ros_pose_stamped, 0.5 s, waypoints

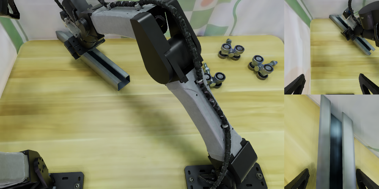R 463 176 32, 42 39 -82, 68 -73 0, 80. L 280 275 303, 47 0 -88, -2 -100 -1, 93. Camera -87 -3 554, 54 -4 -84, -5 -100 2
right_pose: {position: {x: 0.4628, y: 0.1759, z: 0.0316}, orientation: {x: -0.887, y: -0.350, z: -0.281, w: 0.109}}
right_gripper: {position: 0.0798}
left_pose: {position: {x: 0.2805, y: 0.2746, z: 0.3028}, orientation: {x: -0.970, y: 0.009, z: -0.243, w: 0.001}}
left_gripper: {position: 0.0932}

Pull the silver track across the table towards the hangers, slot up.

right_pose: {position: {x: 0.4744, y: 0.1803, z: 0.0245}, orientation: {x: -0.884, y: -0.345, z: -0.295, w: 0.114}}
right_gripper: {position: 0.0789}
